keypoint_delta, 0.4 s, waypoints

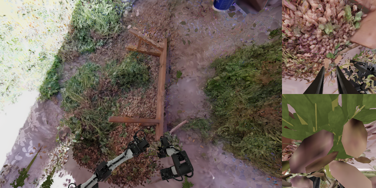R 143 1439 132, -42 91 -6, 15 0 -99, 29. L -1 1360 161, 18 97 15, 91 -23 34, 28. Camera 1520, 0 89 45, 100 0 0

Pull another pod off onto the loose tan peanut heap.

R500500499504501472496500530 L502530503489504493499499496
